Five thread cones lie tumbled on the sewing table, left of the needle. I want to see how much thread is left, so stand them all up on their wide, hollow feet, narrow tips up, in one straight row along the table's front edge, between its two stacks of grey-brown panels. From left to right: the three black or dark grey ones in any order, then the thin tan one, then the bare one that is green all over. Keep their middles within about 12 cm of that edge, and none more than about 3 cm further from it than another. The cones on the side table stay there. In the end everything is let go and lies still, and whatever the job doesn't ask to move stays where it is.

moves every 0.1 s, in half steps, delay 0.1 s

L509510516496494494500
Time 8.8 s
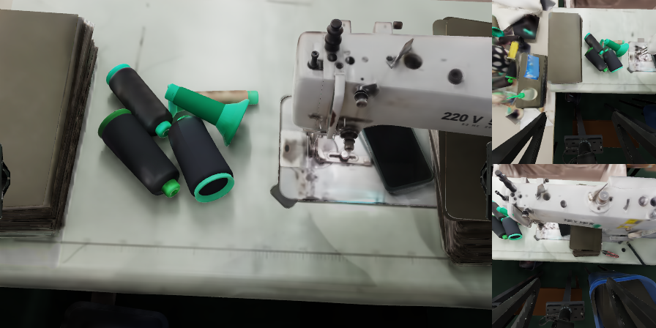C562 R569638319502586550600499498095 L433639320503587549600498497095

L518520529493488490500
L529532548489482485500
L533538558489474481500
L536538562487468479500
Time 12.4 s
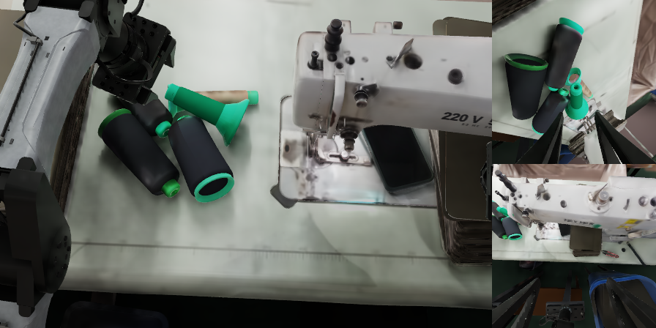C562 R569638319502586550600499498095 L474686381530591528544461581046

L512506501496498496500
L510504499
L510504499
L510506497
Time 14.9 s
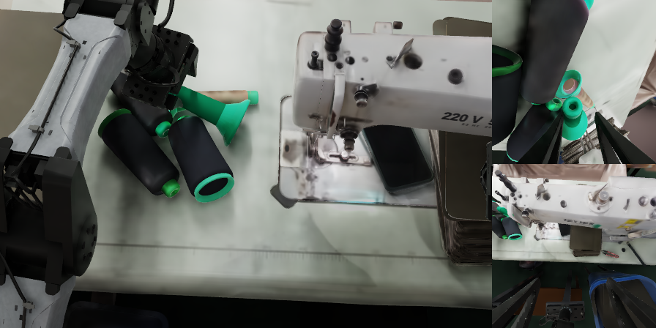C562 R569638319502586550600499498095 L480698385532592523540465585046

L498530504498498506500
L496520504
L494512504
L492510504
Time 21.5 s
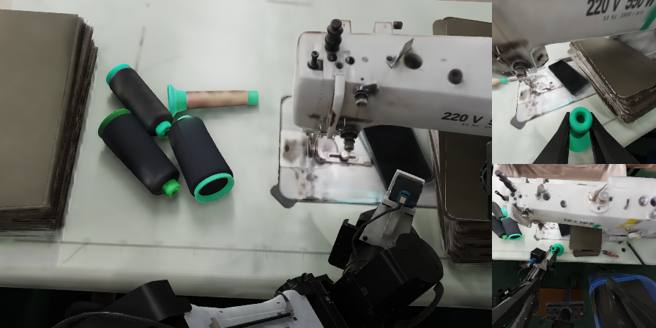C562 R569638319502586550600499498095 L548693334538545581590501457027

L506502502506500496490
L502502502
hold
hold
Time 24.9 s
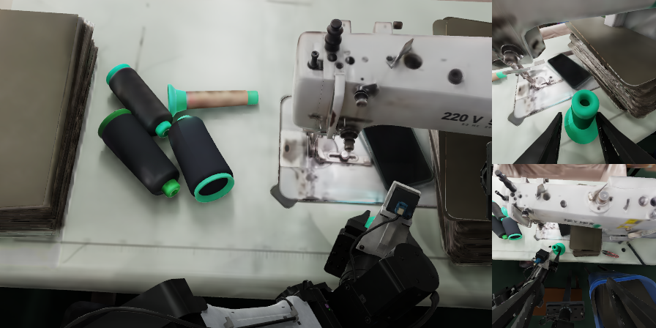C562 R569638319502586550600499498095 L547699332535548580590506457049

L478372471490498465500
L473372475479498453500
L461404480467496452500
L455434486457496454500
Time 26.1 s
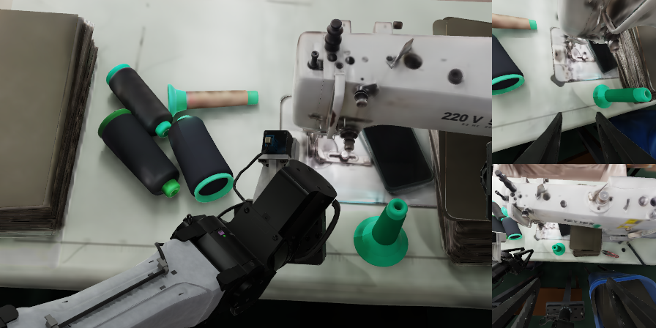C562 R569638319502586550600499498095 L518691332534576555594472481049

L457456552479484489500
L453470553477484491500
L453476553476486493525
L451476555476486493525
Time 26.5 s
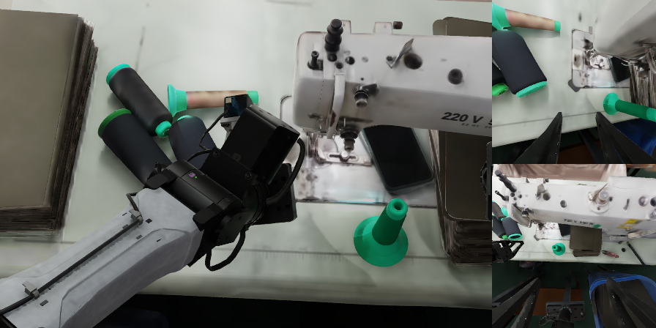C562 R569638319502586550600499498095 L507690341527584546595470497055

L455472557478486493513
L455474557476486493500
L455476557473486491500
L455478559473486491500
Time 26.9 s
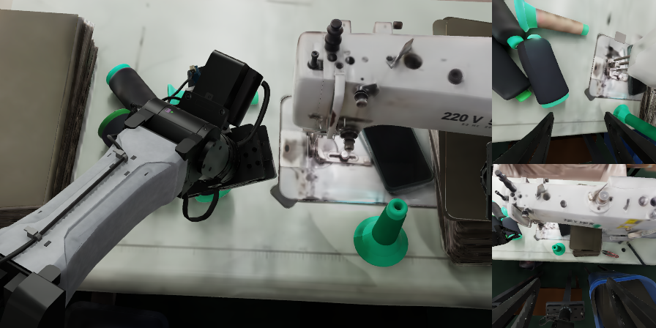C562 R569638319502586550600499498095 L498691350521591534596473512074

L457482556471486490500
L459482556471486490500
L476478535481490489500
L479478527485492491500
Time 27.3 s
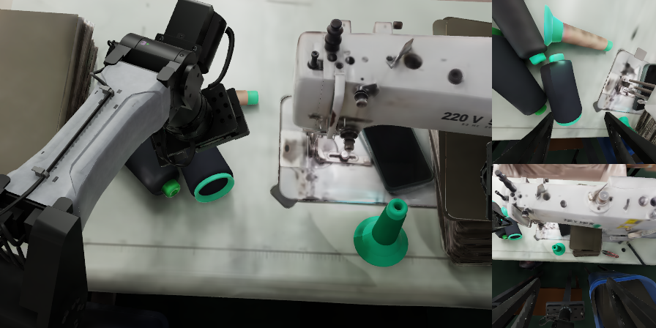C562 R569638319502586550600499498095 L489693361520596521593475526074

L481476523487492491500
L484474537489492491500
L484476531493492490500
L483476523496492492500
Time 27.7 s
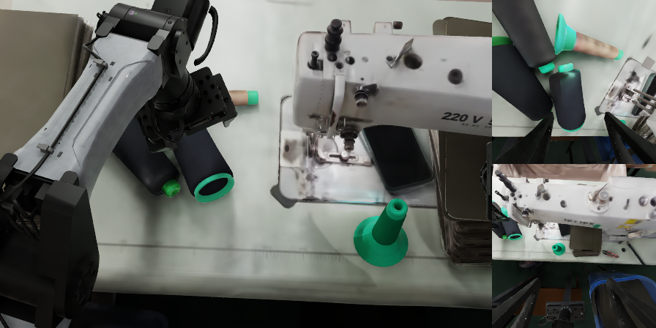C562 R569638319502586550600499498095 L486695365520597512592477533074

L487474517498494492500
L493470522502494492500
L493472524502494492500
L491474525502494492500
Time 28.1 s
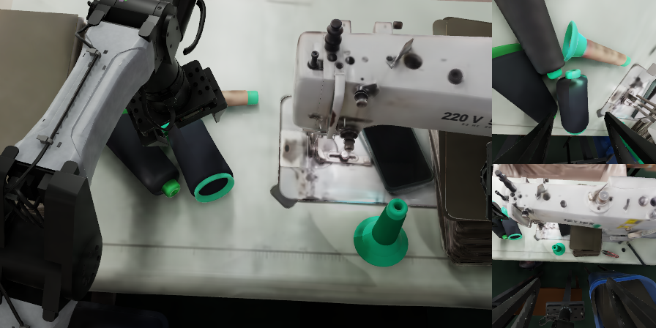C562 R569638319502586550600499498095 L483695367520598508591479536074

L491474525502494492500
L489474523502494492500
L493472518504494492500
L499472514506496494500
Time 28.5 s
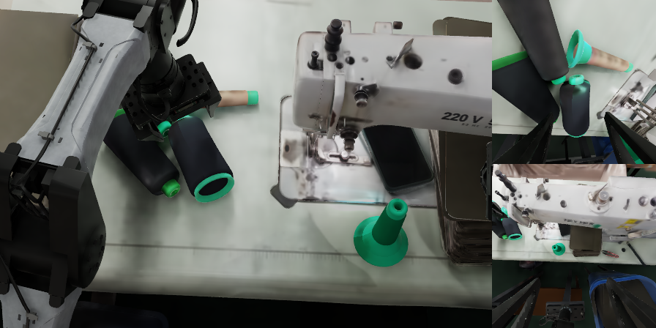C562 R569638319502586550600499498095 L481696369520598505590480539074

L503470512508498494500
L505470514510498493500
L507470516510498493500
L507470518510498493500
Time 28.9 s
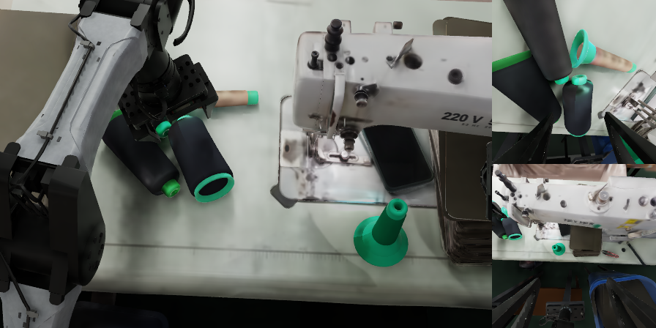C562 R569638319502586550600499498095 L480696369520598504590480540074

L505470516510498493500
L503478512508498494500
L500490504
L498490504
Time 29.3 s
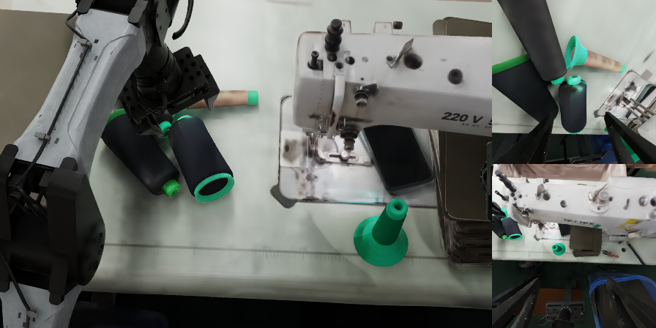C562 R569638319502586550600499498095 L481694370522597507589477539074

L500492502
L500492500
L500492500
L500490500
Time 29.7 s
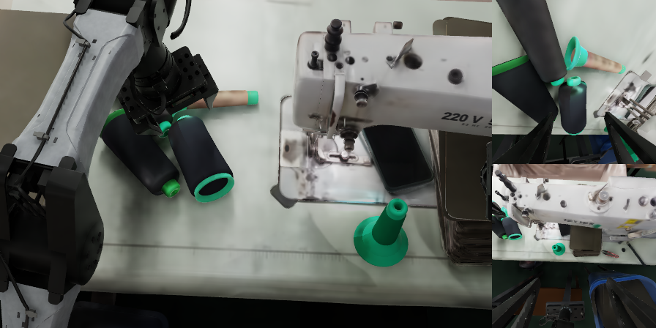C562 R569638319502586550600499498095 L481694371523597507589477540074

L500486500
L500486500
L500492500
hold
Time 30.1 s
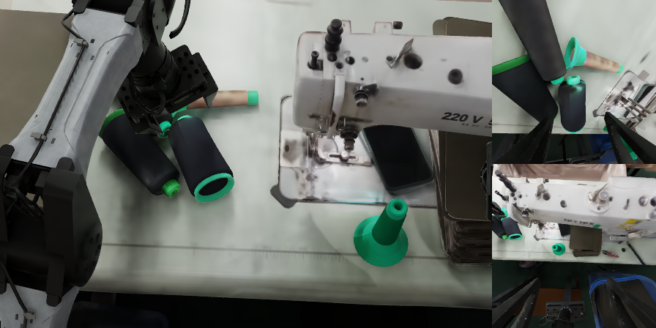C562 R569638319502586550600499498095 L481693371523597508589476540074

L500506500
L500506500
L500506500
L500506500
L500506500
L500506500
L500506500
L500504500
L504524502497500510500
L510544503495500516500
L512566503491500519500
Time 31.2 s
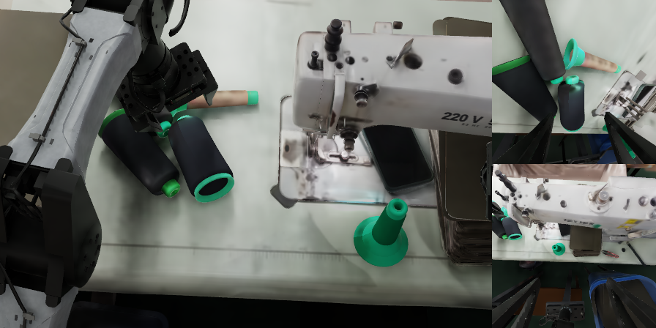C562 R569638319502586550600499498095 L481692371523597509588475540074

L510578495487500519500
L508572492487500515500
L502556494489500513500
L500544498493500510500
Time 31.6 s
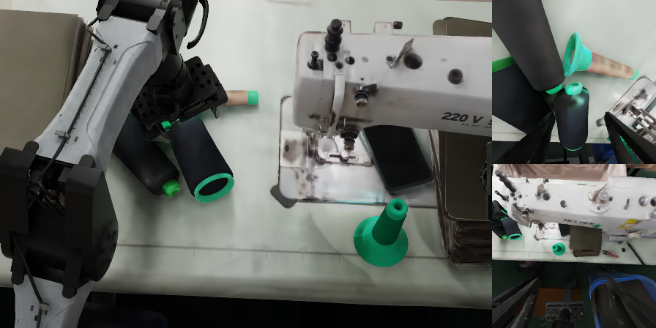C562 R569638319502586550600499498095 L483701371517598504589482541074

L502540498492500508500
L502540494492500508500
L502534494494502508500
L504532494494502506500
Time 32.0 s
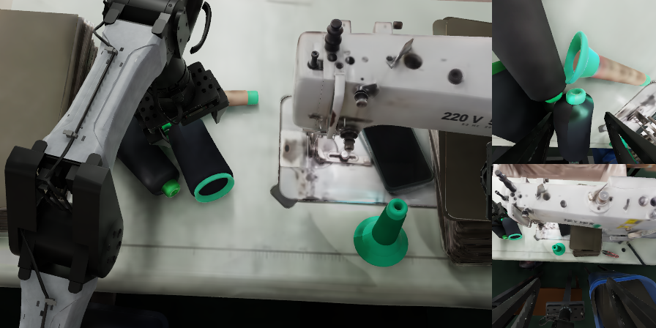C562 R569638319502586550600499498095 L483705372516599502589484542074

L504532494494502506500
L504538494492502508500
L504538494492502508500
L504530494494502506500
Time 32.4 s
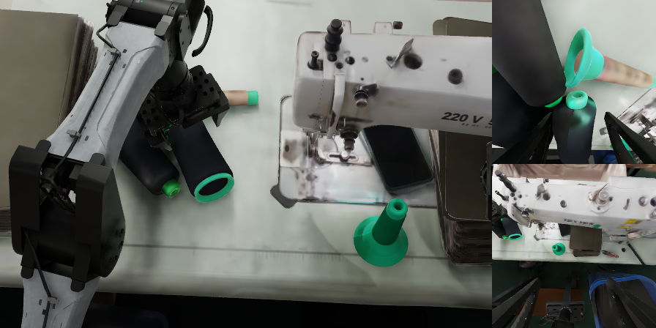C562 R569638319502586550600499498095 L483707372516599501589486542074

L502522492494502506500
L500518492494502506500
L500518492494502506500
L502520492494502506500
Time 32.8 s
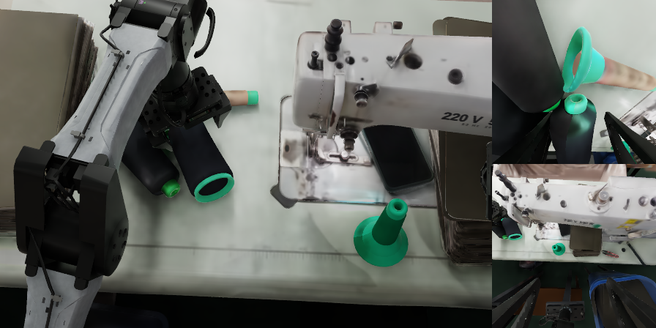C562 R569638319502586550600499498095 L483708372515599500590486542074

L499518490494502506500
L500512494
hold
hold
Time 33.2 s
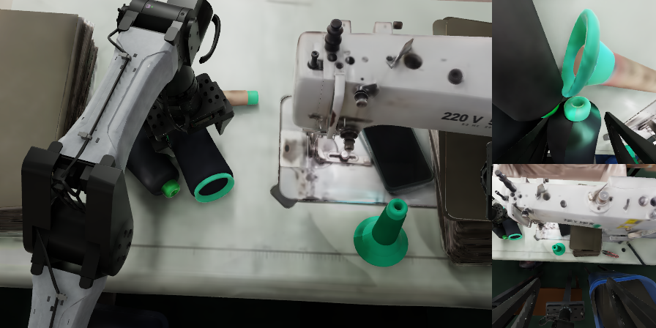C562 R569638319502586550600499498095 L484710371513599498590489542074

hold
hold
hold
L498500500500500500472
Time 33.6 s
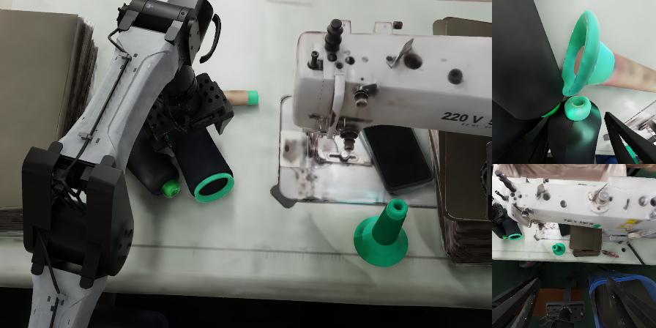C562 R569638319502586550600499498095 L483710371512599498590490542074

L500500500500500500472
L502500502502500498485
L504500502502500496489
L504500502502500496489
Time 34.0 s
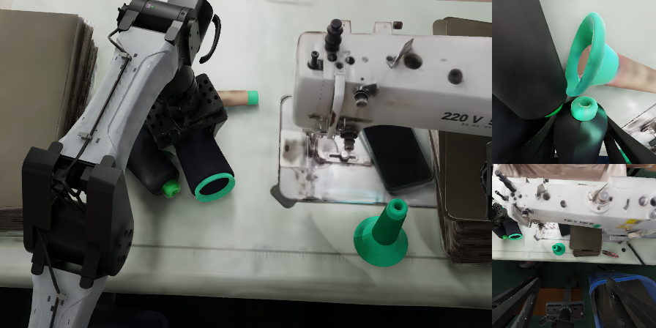C562 R569638319502586550600499498095 L483710371511599498590491542058

L504500500500500498489
L504500500
L504500502
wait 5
L502484502504500498490
L500470500506500498490
L506444502514506493490
L512418499521512487490
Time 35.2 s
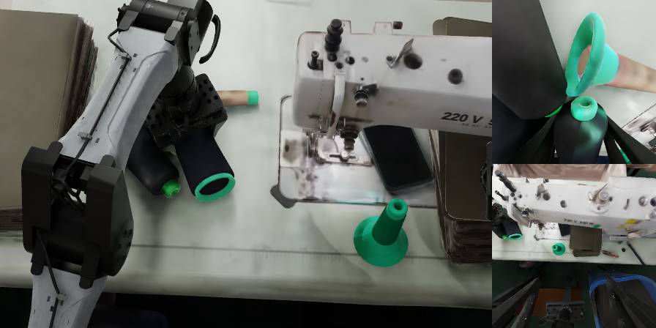C562 R569638319502586550600499498095 L483710371511599498590491542058

L520406501529524480490
L528394502537534474490
L537390508544540469490
L541394510550542467490
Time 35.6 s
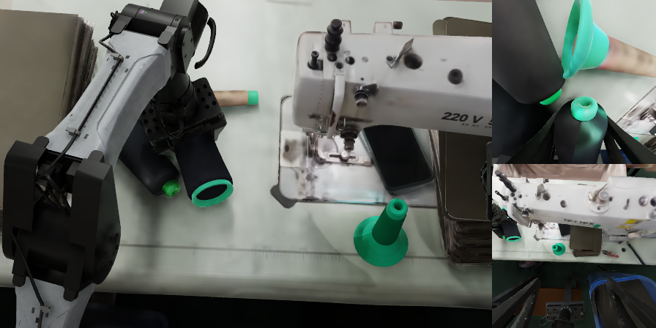C562 R569638319502586550600499498095 L484707368517599502593483533058

L540404506552544467490
L540410504552544467490
L542412504554544467490
L544410508558542467490
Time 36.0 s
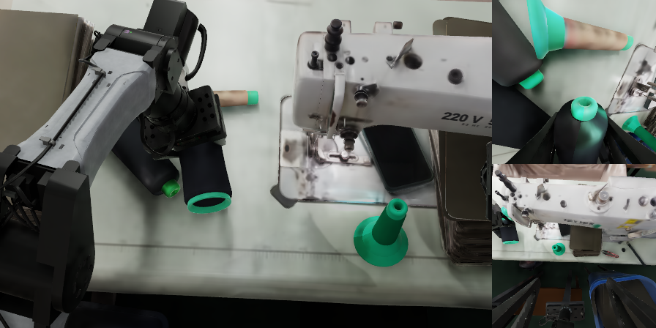C562 R569638319502586550600499498095 L487703364530595511594469513058

L544408506562542464490
L542406508564540464490
L543402510566538462490
L543400512566536460490
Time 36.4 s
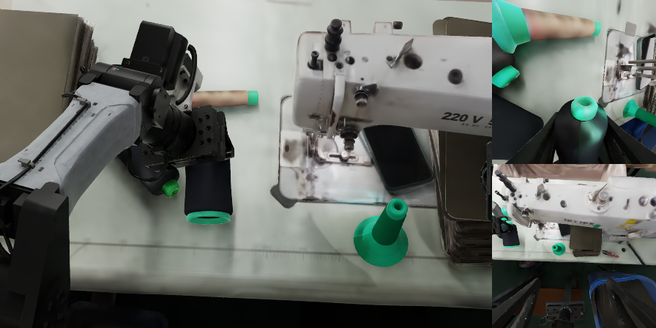C562 R569638319502586550600499498095 L491701359543588519590457491058

L543398512568536460490
L541396512568536460490
L540394508570538458490
L540392506570538458490
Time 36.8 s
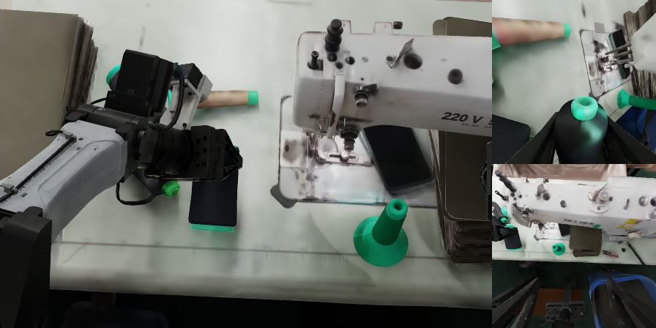C562 R569638319502586550600499498095 L494700356558577527581449471058

L540392500572538458490
L542394496572540460490
L542396492572540460490
L541398488572542462490
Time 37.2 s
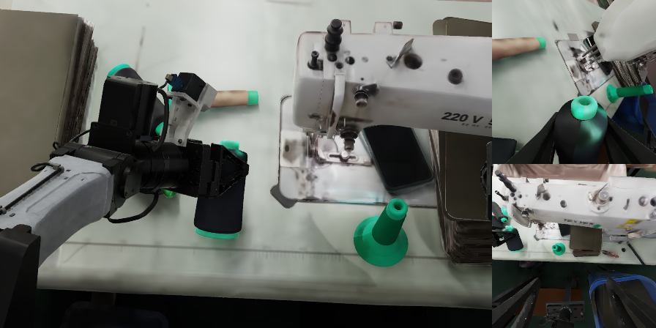C562 R569638319502586550600499498095 L497696353572561532568446451058

L541400484572540462490
L539402480572540464490
L539406476572540464490
L536406472574540466490
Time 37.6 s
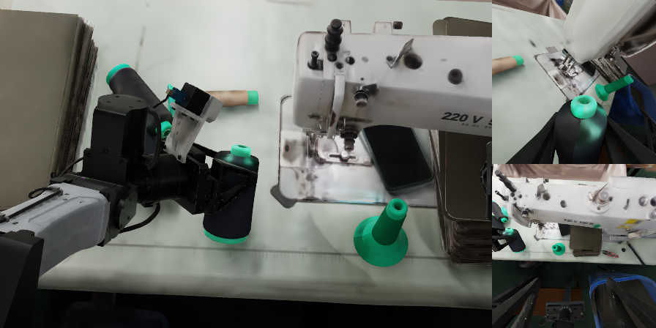C562 R569638319502586550600499498095 L501693350584544531552449432058

L536410470576542466490
L534416466576542468490
L532426458576542470490
L527430450577540472490
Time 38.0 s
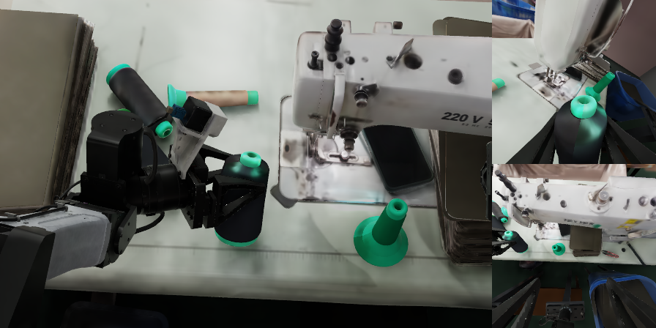C562 R569638319502586550600499498095 L505690346593527526535460416058

L523442445577540472490
L521450445573536476490
L517454453565530478490
L512460465553522483490
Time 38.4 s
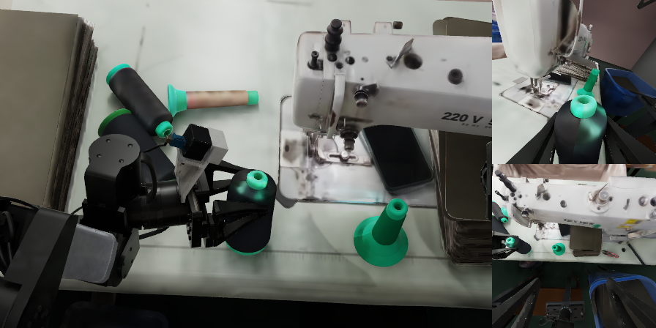C562 R569638319502586550600499498095 L507690340598513517520476405058

L511468473543516488490
L507476480535512490490
L505480482530510492490
L505486484526508495490
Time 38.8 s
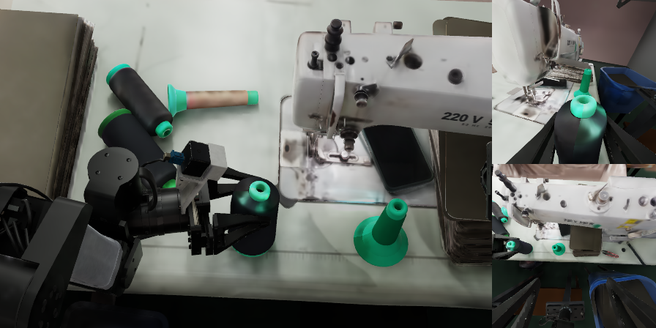C562 R569638319502586550600499498095 L508691337599506512513486402058

L505490486522506495490
L503496488520504497490
L503500490516504497490
L504498492514502497490
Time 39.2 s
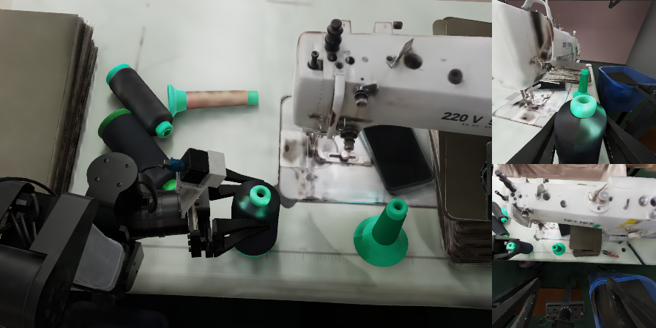C562 R569638319502586550600499498095 L508691336599504510510492401058

L504498492510500499490
L504498494508500500490
L502498496506500500490
L502498496506500500490
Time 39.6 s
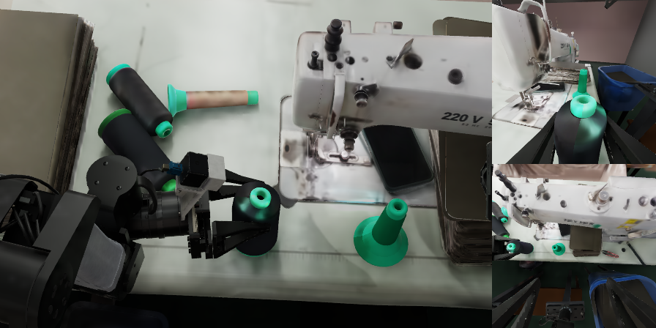C562 R569638319502586550600499498095 L508691336600503509509494401058

L502498496506500500490
L502498496506500500490
L502498496
L502498498
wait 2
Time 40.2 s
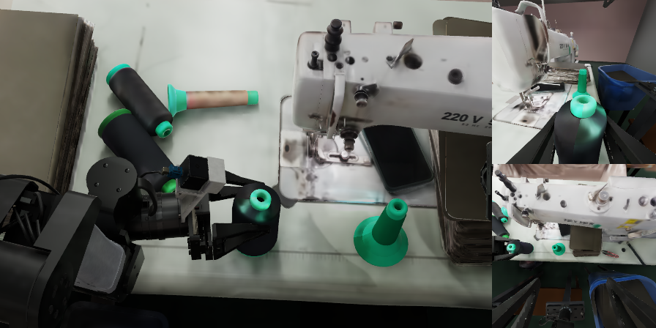C562 R569638319502586550600499498095 L508691335600503509509496400058

hold
L502498500500500500524
L500498500500500500524
L500498500500498500517
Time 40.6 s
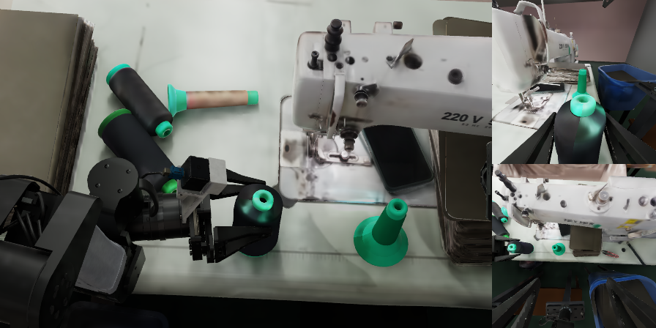C562 R569638319502586550600499498095 L509691335600503508509497400072

L496498502
L496498502
L496498502
L496498502
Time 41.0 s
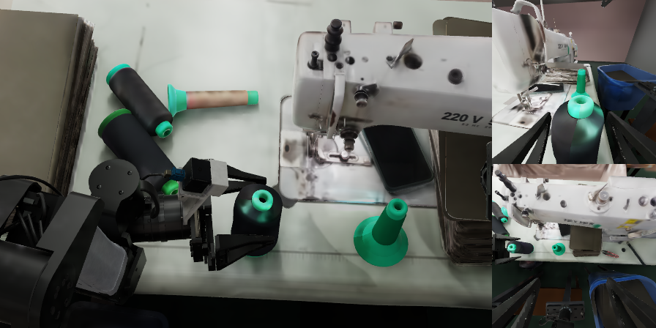C562 R569638319502586550600499498095 L509691334600503508508496400081

L498498502
L488488503
L480478503
L466456504494496500500
L454434509488490501500
L461432510478482501500
L471444512466474502500
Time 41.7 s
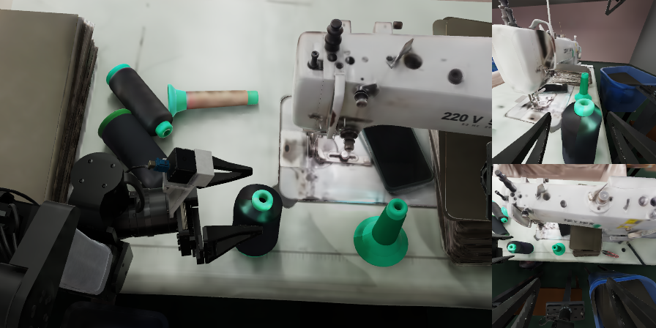C562 R569638319502586550600499498095 L504684336599503514514496401081

L483468513456468502500
L483482519450462501500
L483490525450458501500
L481494527450456501500
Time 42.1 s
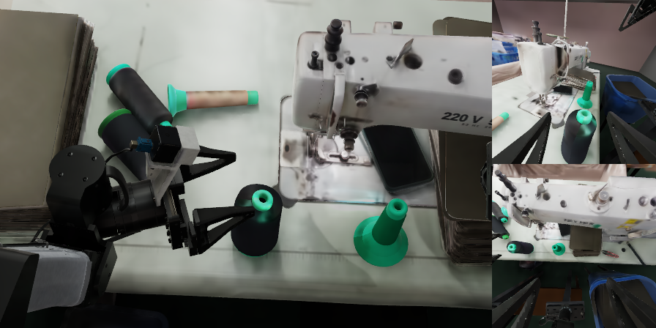C562 R569638319502586550600499498095 L501676337596507527528482406081

L483498525452456501500
L481500523454456501500
L479506523454454501500
L475510525456452502500
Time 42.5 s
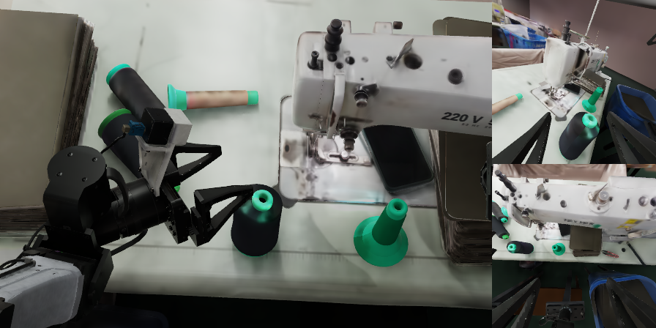C562 R569638319502586550600499498095 L498674341588514545547465419081

L471514526458452504500
L469516526460450506500
L468516530462450508500
L468510534464450508500
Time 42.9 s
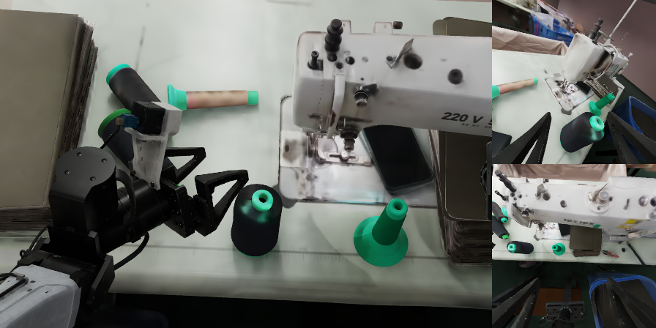C562 R569638319502586550600499498095 L495677343575527560565453440081

L466504540469448512500
L464500540473448514500
L464502536473448516500
L462504534473448518500
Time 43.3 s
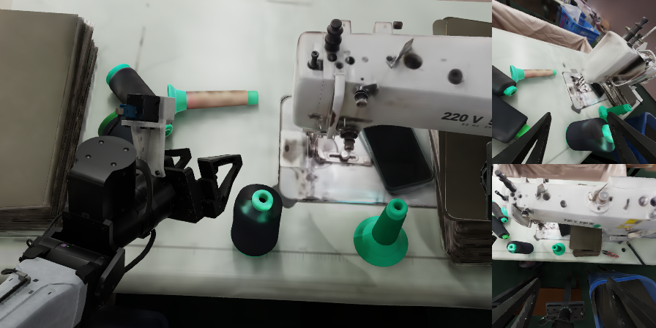C562 R569638319502586550600499498095 L491679348558542570579451464081

L460504532473450520500
L460508528473450522500
L459520524473448522507
L459534518471448524507
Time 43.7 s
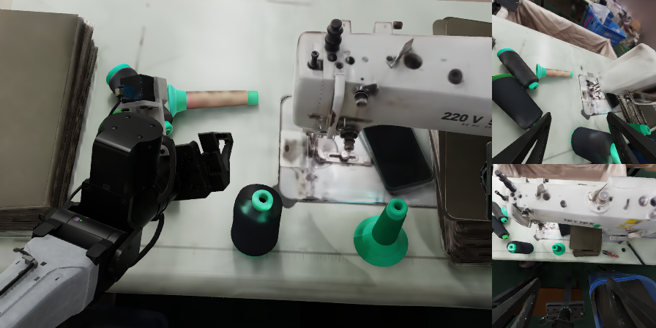C562 R569638319502586550600499498095 L487679353537554576589456488082

L459538514471448524500
L459534512473446524500
L459530510477444523500
L460532504479444523500
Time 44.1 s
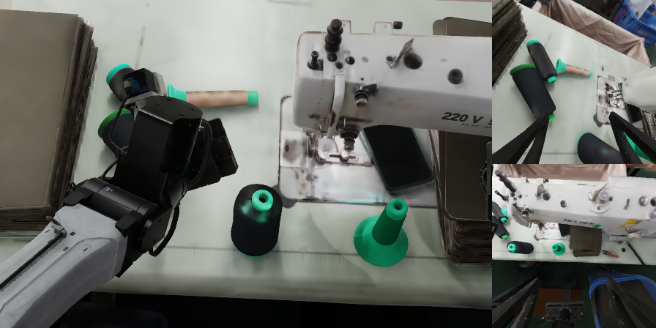C562 R569638319502586550600499498095 L484684356513567573593467514087

L458536498481444525500
L458536496481444525500
L460538492485444527500
L461534488488448529500
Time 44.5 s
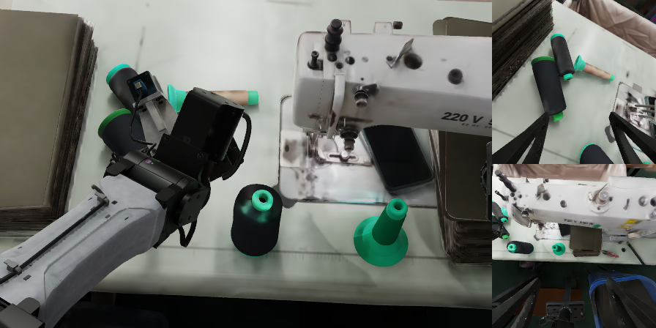C562 R569638319502586550600499498095 L481690357489574566590479538087

L465526484491458525500
L467520484493466522500
L471512486497472520500
L477510489497476518500
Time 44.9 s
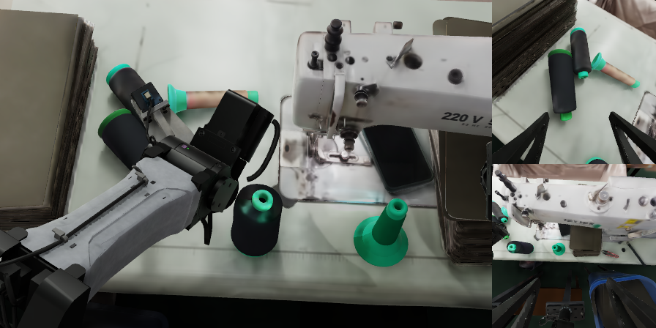C562 R569638319502586550600499498095 L478695355470575559583491555087

L481512489497478518500
L481512489497480518500
L481512489497482518500
L483506491497484516500
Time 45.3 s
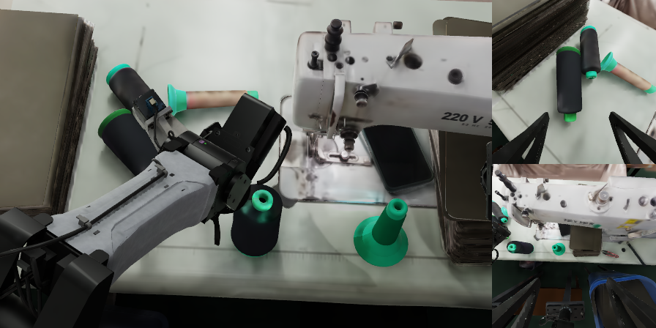C562 R569638319502586550600499498095 L477697354462574555579496561087

L486500493499488512500
L488494495501492510500
L490494495500494508500
L490494497500496508500
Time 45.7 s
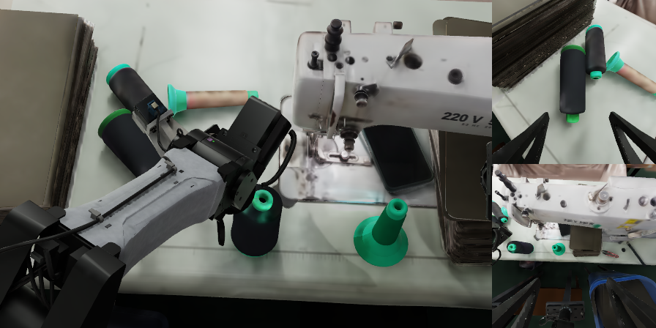C562 R569638319502586550600499498095 L476699354457573553576498565087

L492494496500496508500
L494496498500498506500
L496498498
hold
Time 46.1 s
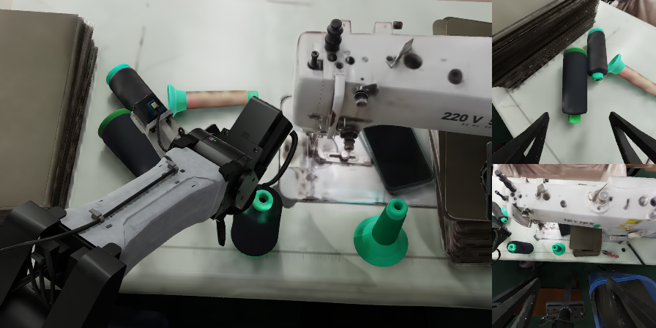C562 R569638319502586550600499498095 L475698354455572552575500566087

hold
hold
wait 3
L490510505507502490500
L480518509515504481500
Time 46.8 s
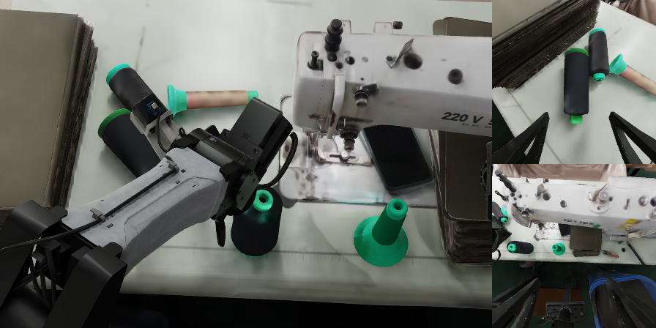C562 R569638319502586550600499498095 L475698353454572552575500566087

L471532518515504481500
L474522536515506479500
L489506547515506481500
L498506542511508483500
